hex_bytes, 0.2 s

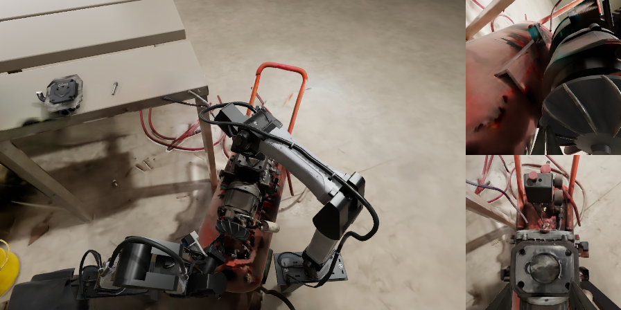R 59 666 479, 13 85 51, 96 3 -29, 52. L -44 911 265, 35 27 90, 51 -86 6, 0. Camera 1363, 0 83 56, 100 0 0

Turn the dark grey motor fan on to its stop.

8008008008008008007257D180380A7F880D7EEFEC
